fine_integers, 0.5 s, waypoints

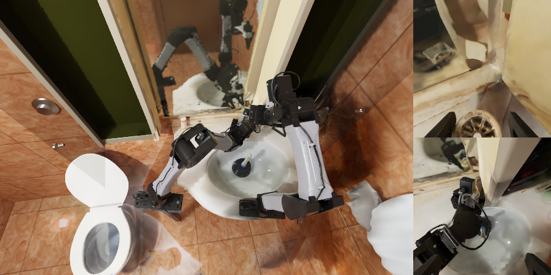R 280 -175 322, 48 0 -88, -2 -100 -1, 92. L 421 -145 67, 85 -25 -47, -28 -96 1, 57. Camera -136 24 931, 46 2 -89, 7 -100 2
28009,-17483,32248,-30334,309,-7769,9200,42099,-14506,6708,25402,-3530,15311,5699

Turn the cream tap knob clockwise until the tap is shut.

28003,-17486,32251,-30335,309,-7770,9200,41173,-13854,6643,23742,-6801,14523,3432
